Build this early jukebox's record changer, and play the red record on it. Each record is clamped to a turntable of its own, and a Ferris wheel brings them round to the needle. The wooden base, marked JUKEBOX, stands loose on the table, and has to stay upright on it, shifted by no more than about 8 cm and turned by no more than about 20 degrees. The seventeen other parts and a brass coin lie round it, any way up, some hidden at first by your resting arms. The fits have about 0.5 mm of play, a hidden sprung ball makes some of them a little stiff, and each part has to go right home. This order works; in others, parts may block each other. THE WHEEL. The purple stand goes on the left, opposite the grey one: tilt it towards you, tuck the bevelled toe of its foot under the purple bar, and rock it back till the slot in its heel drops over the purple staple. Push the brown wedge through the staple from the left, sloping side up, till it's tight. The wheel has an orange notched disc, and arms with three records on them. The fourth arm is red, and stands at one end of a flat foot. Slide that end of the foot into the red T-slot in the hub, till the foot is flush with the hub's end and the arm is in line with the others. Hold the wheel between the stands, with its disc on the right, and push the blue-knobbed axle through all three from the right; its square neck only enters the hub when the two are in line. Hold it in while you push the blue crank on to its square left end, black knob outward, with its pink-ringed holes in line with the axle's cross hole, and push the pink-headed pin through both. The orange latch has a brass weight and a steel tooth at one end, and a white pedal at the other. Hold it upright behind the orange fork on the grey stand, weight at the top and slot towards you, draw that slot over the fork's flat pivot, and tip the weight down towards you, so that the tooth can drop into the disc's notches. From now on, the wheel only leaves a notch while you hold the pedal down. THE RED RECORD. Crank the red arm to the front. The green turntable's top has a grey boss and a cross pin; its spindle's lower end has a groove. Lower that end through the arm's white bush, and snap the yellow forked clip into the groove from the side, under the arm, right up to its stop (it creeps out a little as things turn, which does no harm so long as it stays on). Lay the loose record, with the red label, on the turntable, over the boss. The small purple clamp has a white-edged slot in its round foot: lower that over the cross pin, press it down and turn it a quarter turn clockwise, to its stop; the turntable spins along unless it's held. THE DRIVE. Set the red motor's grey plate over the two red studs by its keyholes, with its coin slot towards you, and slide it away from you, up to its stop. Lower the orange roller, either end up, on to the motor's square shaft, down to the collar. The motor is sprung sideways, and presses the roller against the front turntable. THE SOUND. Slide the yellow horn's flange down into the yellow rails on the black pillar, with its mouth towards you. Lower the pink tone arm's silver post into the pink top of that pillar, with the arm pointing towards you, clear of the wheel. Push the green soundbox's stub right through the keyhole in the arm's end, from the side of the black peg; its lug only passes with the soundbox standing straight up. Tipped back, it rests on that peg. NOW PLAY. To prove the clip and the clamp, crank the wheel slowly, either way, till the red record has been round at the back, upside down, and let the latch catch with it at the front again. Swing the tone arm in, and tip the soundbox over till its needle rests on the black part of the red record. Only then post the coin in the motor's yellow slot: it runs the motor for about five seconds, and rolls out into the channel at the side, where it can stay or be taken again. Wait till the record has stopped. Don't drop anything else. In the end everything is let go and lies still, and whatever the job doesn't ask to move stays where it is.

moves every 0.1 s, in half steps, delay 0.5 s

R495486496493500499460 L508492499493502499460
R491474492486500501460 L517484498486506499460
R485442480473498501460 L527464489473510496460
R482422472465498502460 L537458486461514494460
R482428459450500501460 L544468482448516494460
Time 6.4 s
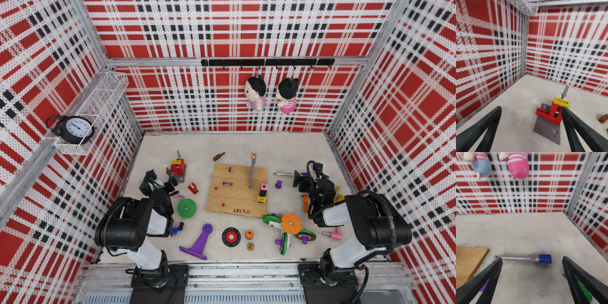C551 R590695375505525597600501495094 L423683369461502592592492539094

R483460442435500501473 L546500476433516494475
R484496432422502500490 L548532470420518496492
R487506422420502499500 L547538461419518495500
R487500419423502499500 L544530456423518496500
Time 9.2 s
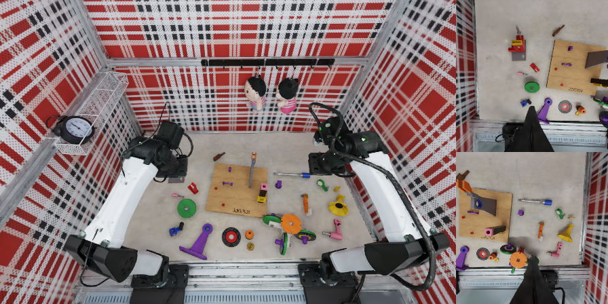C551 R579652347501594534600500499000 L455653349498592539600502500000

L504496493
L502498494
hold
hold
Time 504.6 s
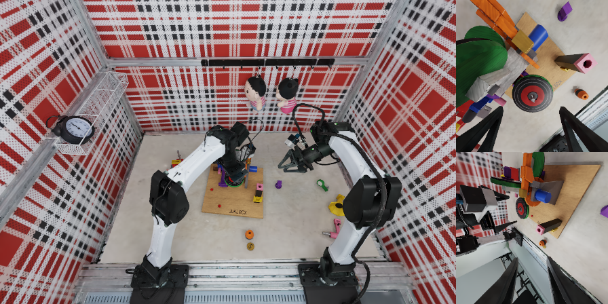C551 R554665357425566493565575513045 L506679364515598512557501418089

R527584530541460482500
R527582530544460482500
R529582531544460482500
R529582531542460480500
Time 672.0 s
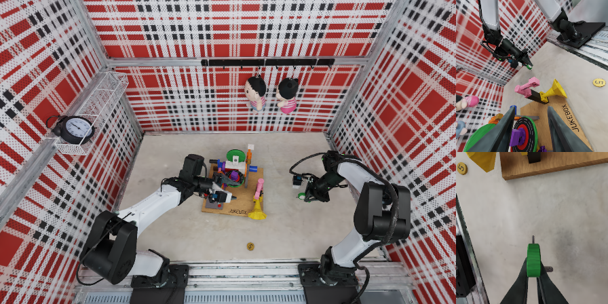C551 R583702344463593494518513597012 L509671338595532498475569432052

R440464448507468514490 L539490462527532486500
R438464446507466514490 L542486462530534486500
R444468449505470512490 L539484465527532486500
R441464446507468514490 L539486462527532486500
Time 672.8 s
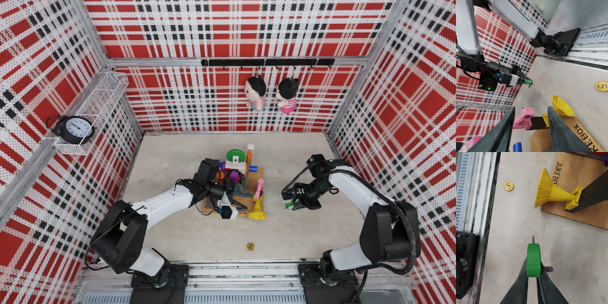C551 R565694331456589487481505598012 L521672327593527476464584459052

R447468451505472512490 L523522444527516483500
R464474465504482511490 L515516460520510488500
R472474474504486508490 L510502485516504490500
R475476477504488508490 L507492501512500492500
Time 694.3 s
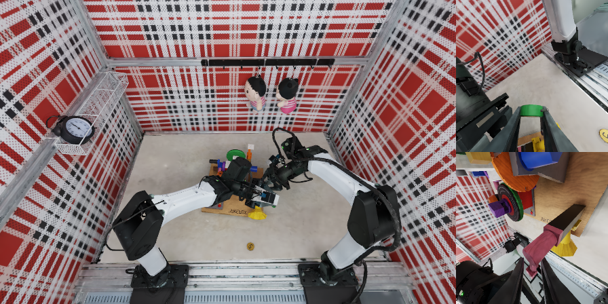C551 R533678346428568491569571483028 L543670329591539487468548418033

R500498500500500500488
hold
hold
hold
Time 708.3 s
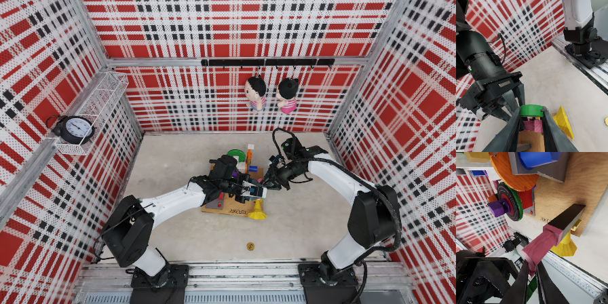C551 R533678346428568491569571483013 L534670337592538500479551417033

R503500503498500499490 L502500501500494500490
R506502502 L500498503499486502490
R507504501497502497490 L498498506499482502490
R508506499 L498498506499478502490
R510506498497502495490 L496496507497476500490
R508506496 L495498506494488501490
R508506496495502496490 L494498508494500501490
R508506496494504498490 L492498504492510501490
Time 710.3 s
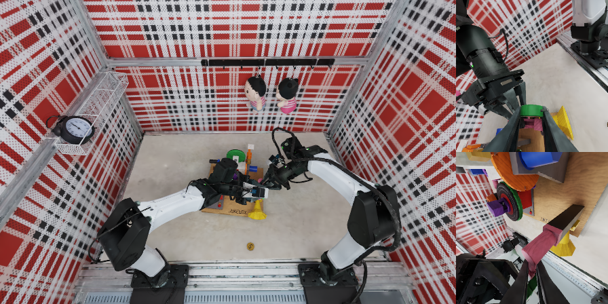C551 R533678346429569490570570485013 L534670337592539509486552416033

R505506497494502498490 L497498500494500501490
R505504497
R505504497
R505506497494502498490
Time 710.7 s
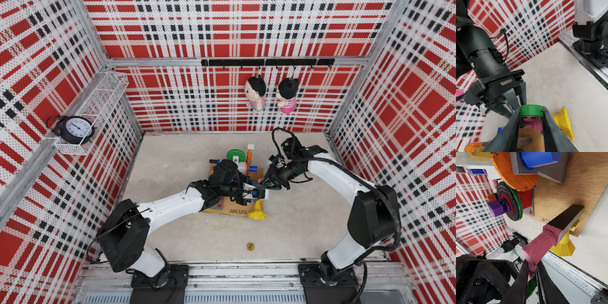C551 R533678346429569490570570485013 L534670337592538509486553416033

R505504497494502498490
R505504497494502498490
R505506497494502498490
R504504495494502498490
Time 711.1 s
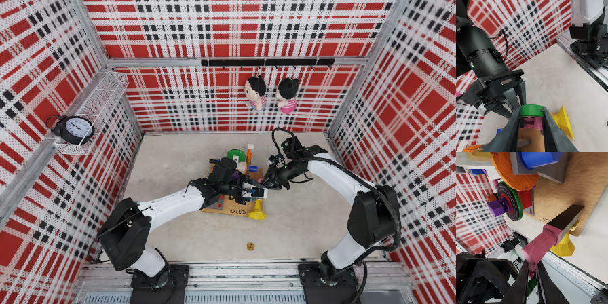C551 R533678346429569490570570485013 L534670337592538507485552416033

R505504497494502498490
R505504497494502498490 L499500502495504503490
R505504497494502498490 L499500504491508505490
R505504497494502498490 L499502507481512508490
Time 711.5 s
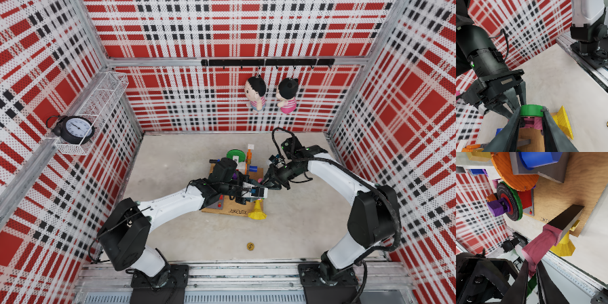C551 R533678346429569490570570485013 L534670337592538507485551415033

R505506497 L500504510472516508490
R504506495 L501506511467514509490
R504506495 L501506511462510508490
R504506495 L500506513462506508490
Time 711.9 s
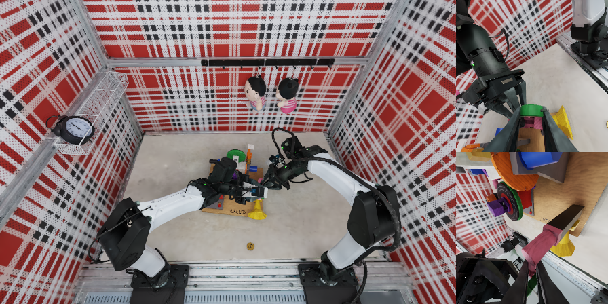C551 R533678346429569490570570485013 L534670337592539507485550415033

R504506495 L501506514458504510490
R505506494 L500508513462502508490
R504508493502496494490 L500510510466498506490
R499508492505494494490 L498510509471494504490
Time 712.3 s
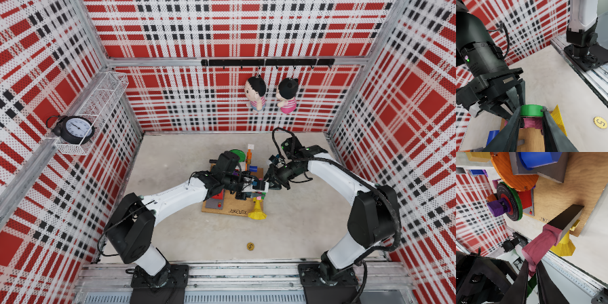C551 R533678346428569490570570484013 L534670338590544496478537410033

R499508492505494494490 L496510507472492503490
R499508492505494494490 L496510507472492503490
R499508492505494494490 L496510507472492503490
R499508492505494494490 L496510507472492503490
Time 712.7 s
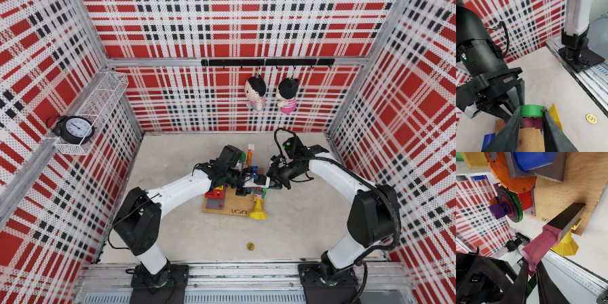C551 R534678346427568490568570479013 L535669339588546490473531409033

R499508492505494494490 L496510507473492504490
R501508493505494494490 L498510509473492504490
R501504496503496497490 L498510509473492504490
R498498499499498502490 L496510507473492504490
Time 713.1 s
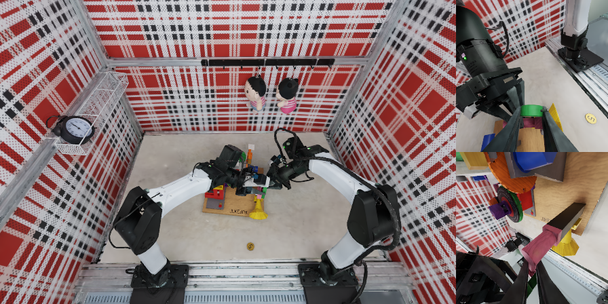C551 R534678346427568490568570479013 L535669339588546489473531409033

R500498497500498500514 L498510509473492504490
R498498496500498500514 L496510507473492504490
R498498496500498500512 L498510509476492504490
R488494498502496504500 L502504501493498499490
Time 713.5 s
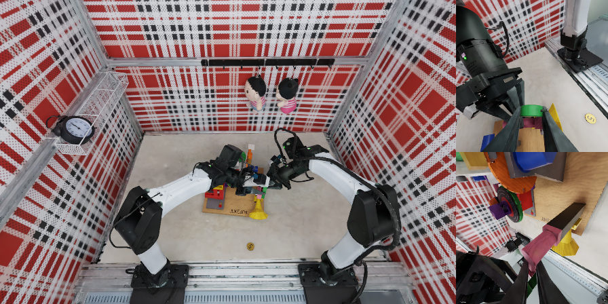C551 R534678346427568490568570479013 L535669339588546489472530409033

R487494497502494504500 L500504500
R487494497502494504500 L500506500
R488496498502496504500 L500506500
R488496498502496504500 L498506499
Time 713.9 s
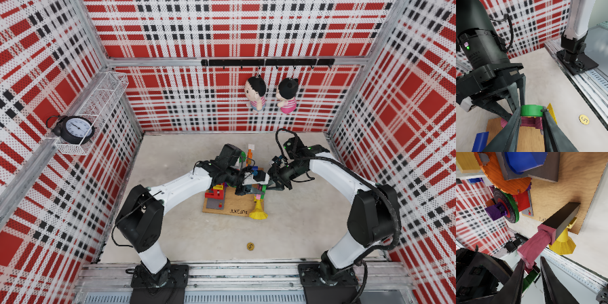C551 R535679346428569491569569477026 L534670340588546487475521406033

R488496498502496504500 L498506499
R488496498502496504500 L498506499
R488496498502496504500 L498506499
R491496498502496504500 L498506499
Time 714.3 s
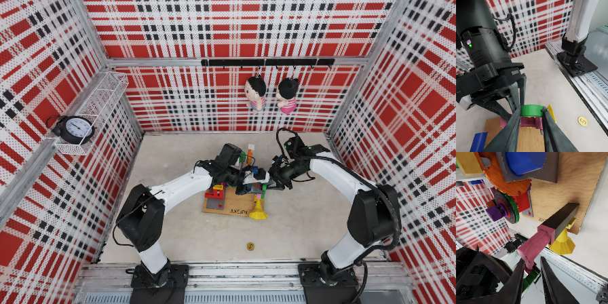C551 R535678347429569491569568477026 L534670340588545487476519405033

R491496498502496504500 L498504499
R491496498 L500504500
R491496498
R493496499
R493496499
R507482501 L502504501497500503490
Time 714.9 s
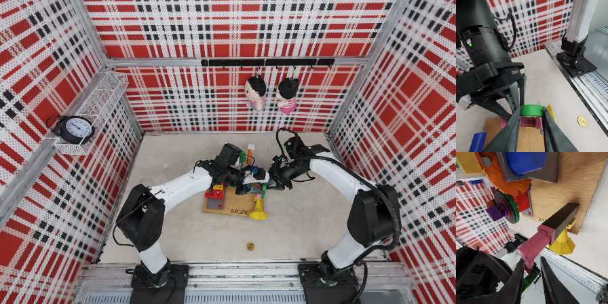C551 R535678347429569491569568477026 L534670340588545486476518405033

R519472502 L503504503492500504490
R522470502 L503502503492500504490
R532472503 L505504504485500506490
R534478502 L505504504484500507490
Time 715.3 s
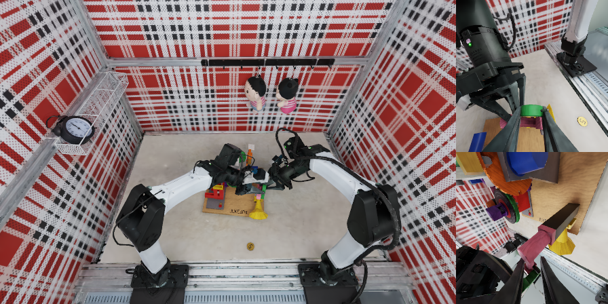C551 R535678347429569491569569478026 L534670340588545486476518405033

R535478505 L503504505481500508490
R532480505 L502504504484502507490
R526486506 L502502501489502504490
R522494505 L503504503482502506490
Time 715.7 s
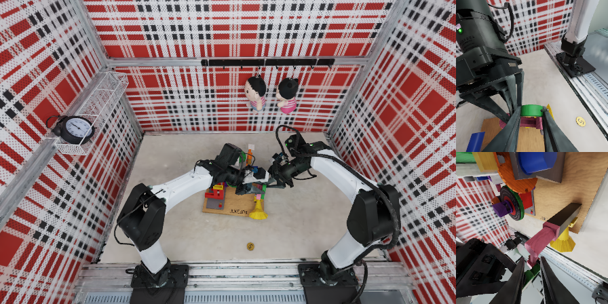C551 R536675347428569490569570481026 L534670341588545485476515404033

R516498506497506500500 L503506505475502508490
R515500507497506500500 L504508508465502510490
R513500506497506500500 L502508507464502512490
R512498502 L502508507464500512490
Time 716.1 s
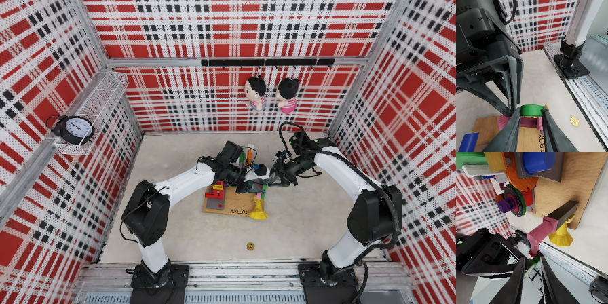C551 R539671346428568489569570482026 L535671341586547481476505403033

R508496499 L502508507463500511490
R506496499 L500506503475500508490
R505498509 L500504500486502504490
R504500511507502498500
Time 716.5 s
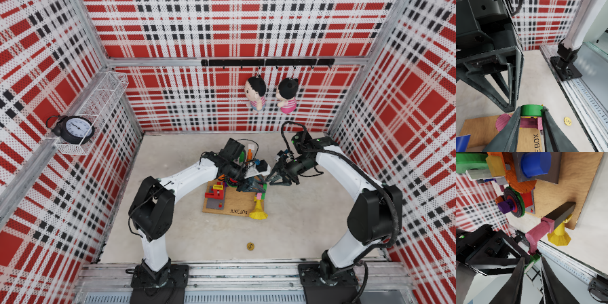C551 R540672347428568490569570481026 L535671342585546475475493403033

R504500511507502498500
R502500510507502498500
R504500508
R503500505
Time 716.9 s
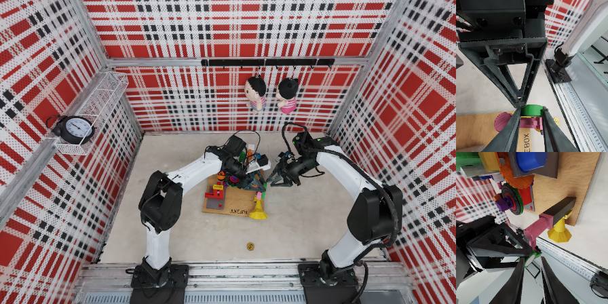C551 R541671346427567487568570478026 L536673344583545467477474406033

R505500504
R504500501
hold
hold
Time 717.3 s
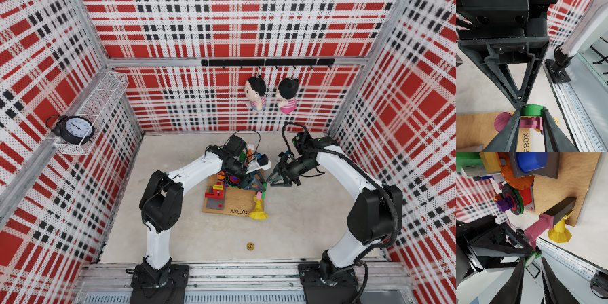C551 R541671346427567488568570478026 L536673344583546467477473406033

hold
hold
hold
hold
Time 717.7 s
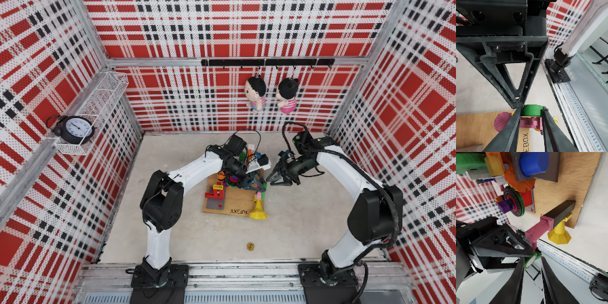C551 R541671347427568489568570479026 L536673344582546467477473406033

hold
hold
hold
hold
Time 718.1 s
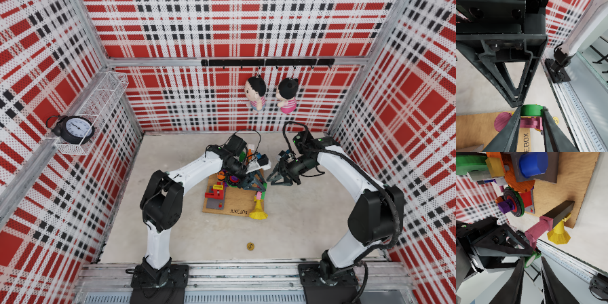C551 R541671347428568490569570479026 L536673344582546467477474406033

hold
L500500500500500500516
L500500500500500500516
L500500500500500500515
L501490498
L503490500
L503490500
L503490500
L503490500
L503490500
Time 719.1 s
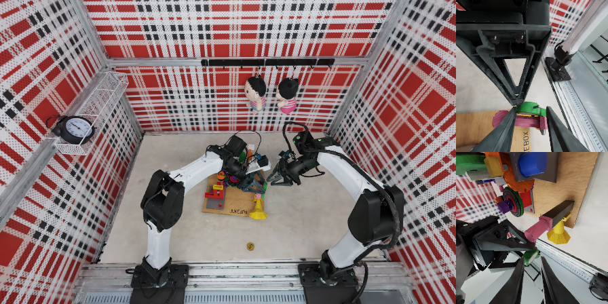C551 R541671347428568490569570479026 L535674344582547466477473406047

L503490500
L503490500
L503490500
L503490500
L501492498
L501492498
L501492498
L501492498
L501492498
L501492498
